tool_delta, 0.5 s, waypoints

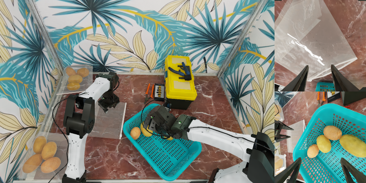R 103 735 381, -26 83 50, 90 40 -18, 93. L -138 814 522, -3 100 -2, 70 4 71, 55. Camera 875, 2 78 63, 100 -3 0

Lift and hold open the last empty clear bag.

R500500500500500500501 L488522492498497426503
